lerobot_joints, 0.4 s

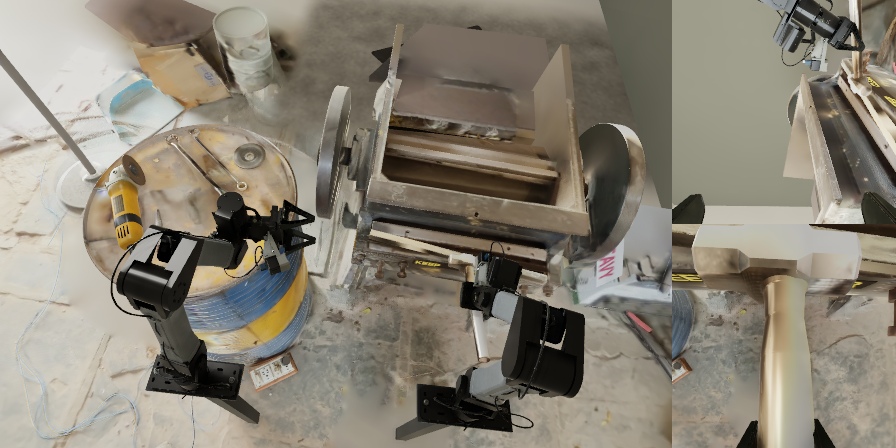R joints -12 88 27 -2 -5 -9, 288 -358 -16, 46 -2 -89, -3 -100 0, 27. L joints -12 103 39 62 75 89, 319 79 185, 6 -100 -1, -3 0 -100, 92. Camera -148 -12 988, 52 3 -85, 10 -99 2
{"right_j1.pos": -12.4, "right_j2.pos": 88.3, "right_j3.pos": 26.8, "right_j4.pos": -1.6, "right_j5.pos": -4.8, "right_j6.pos": -9.4, "right_grip.pos": 30, "left_j1.pos": -11.5, "left_j2.pos": 102.5, "left_j3.pos": 39.3, "left_j4.pos": 62.2, "left_j5.pos": 74.9, "left_j6.pos": 89.1, "left_grip.pos": 100}

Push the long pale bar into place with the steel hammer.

{"right_j1.pos": -12.2, "right_j2.pos": 90.6, "right_j3.pos": 25.2, "right_j4.pos": 1.1, "right_j5.pos": -4.9, "right_j6.pos": -9.0, "right_grip.pos": 0, "left_j1.pos": -11.5, "left_j2.pos": 102.5, "left_j3.pos": 39.3, "left_j4.pos": 62.2, "left_j5.pos": 74.9, "left_j6.pos": 89.1, "left_grip.pos": 100}
